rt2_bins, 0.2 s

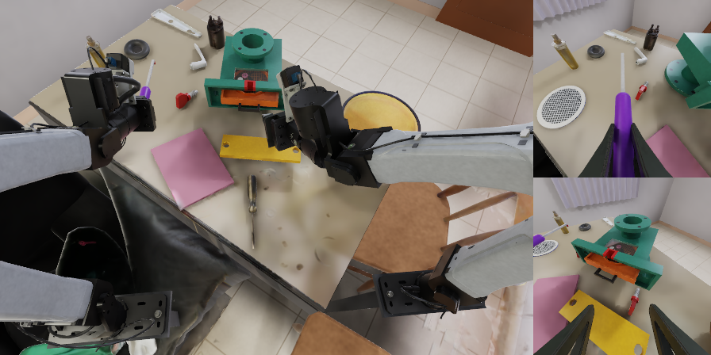R 367 -35 142, 84 29 -46, 33 -94 1, 72. L 430 274 115, 84 -6 -55, -6 -100 1, 21. Camera -26 46 605, 46 -7 -89, -8 -100 4

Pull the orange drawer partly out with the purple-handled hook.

0 126 138 127 122 132 110 57 150 135 126 128 128 129 255
